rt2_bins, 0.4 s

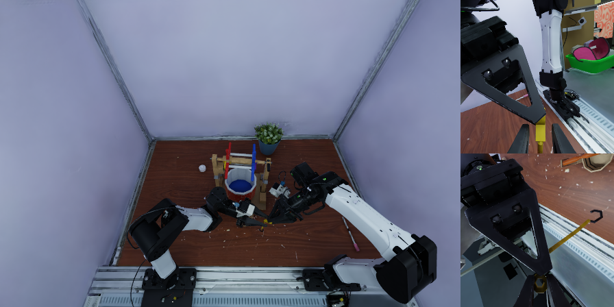R 148 -75 225, -30 76 -58, -6 -62 -78, 16. L 151 -53 210, -38 -92 4, -91 36 -21, 26. Camera -104 50 895, 64 3 -77, 1 -100 -3

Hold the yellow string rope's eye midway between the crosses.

0 128 128 128 128 128 128 255 128 128 128 128 126 126 255
